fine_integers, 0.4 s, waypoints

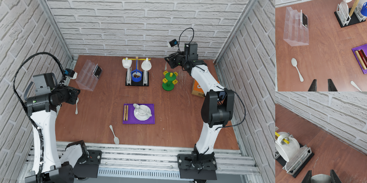R 541 -153 242, 68 53 -51, 61 -79 0, 27. L 249 315 291, 68 -18 -71, -27 -96 -1, 17. Camera -150 -5 932, 54 3 -84, 4 -100 -1
54075,-15254,24205,-23449,-7993,-13428,2749,24915,31520,29144,27899,-3976,11620,1682

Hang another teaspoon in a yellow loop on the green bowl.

53825,-15624,23145,-23591,-7962,-13420,1712,24935,31476,29267,27882,-4013,11663,1746
